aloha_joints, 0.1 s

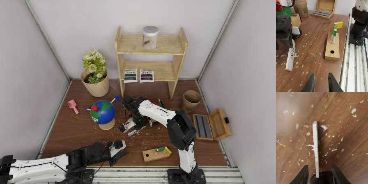R joints 45 113 90 -63 0 -77, 270 -34 70, 2 3 -100, 85 52 3, 40. L joints -70 47 14 7 -1 0, 101 26 120, 31 -85 -43, -94 -34 -1, 25. Camera -125 -42 883, 64 0 -77, 0 -100 0
[-1.230, 0.818, 0.252, 0.121, -0.016, 0.000, 0.26, 0.786, 1.964, 1.569, -1.103, -0.004, -1.338, 0.43]

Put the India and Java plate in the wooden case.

[-1.230, 0.818, 0.252, 0.121, -0.016, 0.000, 0.27, 0.788, 1.983, 1.554, -1.120, 0.009, -1.346, 0.43]
